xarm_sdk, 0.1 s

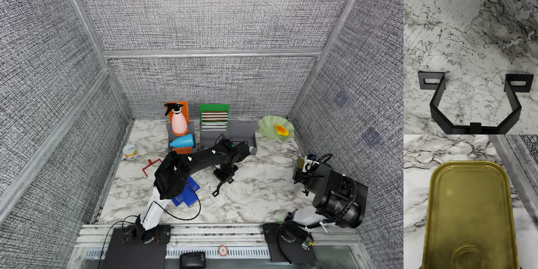R 282 -471 29, 66 -24 -71, -34 -94 1, 53. L 221 -46 92, -1 -1 -100, 64 -77 0, 8. Camera -156 56 856, 66 1 -75, -1 -100 -2
right.set_servo_cartesian([281.8, -471.1, 28.9, 179.4, -44.9, -19.3])
right.set_gripper_position(482)
left.set_servo_cartesian([221.0, -46.3, 92.4, 179.9, 0.9, 39.8])
left.set_gripper_position(69)

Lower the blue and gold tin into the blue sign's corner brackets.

right.set_servo_cartesian([281.8, -471.1, 28.9, 179.3, -44.9, -19.3])
right.set_gripper_position(109)
left.set_servo_cartesian([221.2, -46.7, 92.4, 179.9, 0.9, 39.8])
left.set_gripper_position(329)
